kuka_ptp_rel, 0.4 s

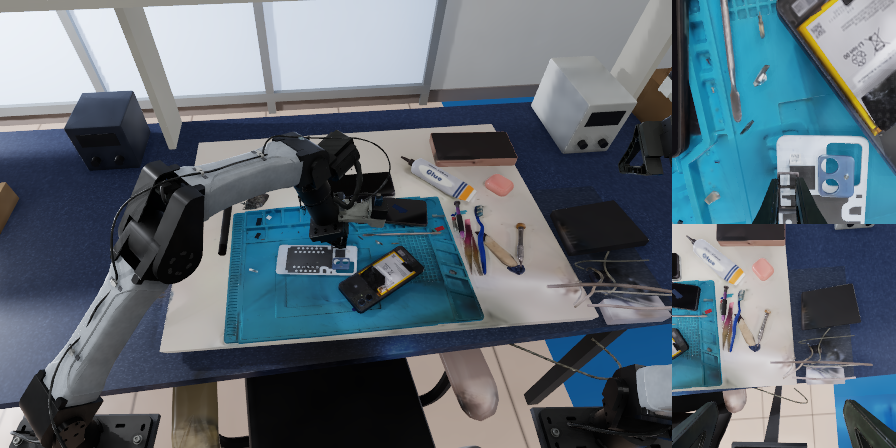R joints -12 77 98 -85 -7 -11, 275 -438 310, 45 2 -89, 2 -100 -2, 92. L joints -43 144 126 -60 14 48, 360 2 32, -2 -32 -95, -100 4 1, 13. Camera -157 19 710, 64 -1 -77, -1 -100 0

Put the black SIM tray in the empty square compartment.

L: PTP_REL {A1 0.80, A2 -3.41, A3 -6.63, A4 5.42, A5 -3.59, A6 -15.07}
L: GRIP(7.7)
